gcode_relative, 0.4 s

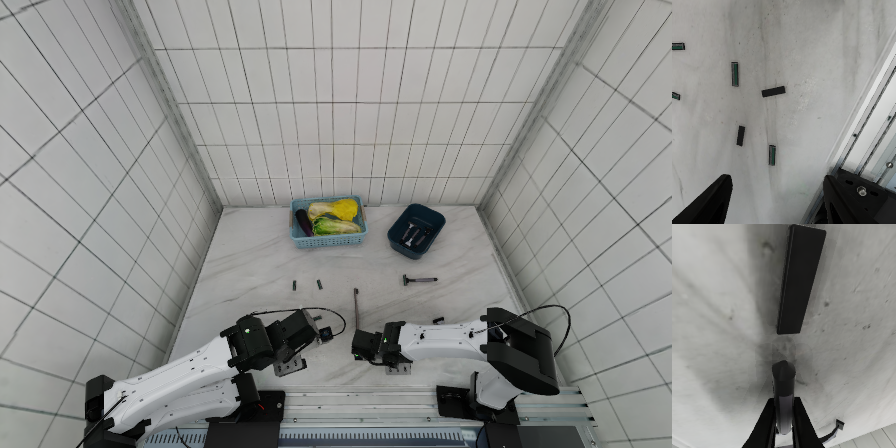R 129 -114 21, 28 -24 -93, 96 4 28, 12. L 109 171 143, 30 -16 -94, -92 -29 -24, 61. Camera -118 61 892, 65 0 -76, 0 -100 -1

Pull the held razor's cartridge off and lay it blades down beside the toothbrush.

T1 G91 G1 X0.4 Y0.0 Z-0.2 A0.2 B0.0 C-0.3 S25.0
T2 G91 G1 X-0.4 Y0.7 Z-0.2 A0.1 B-0.2 C-0.3 S61.5
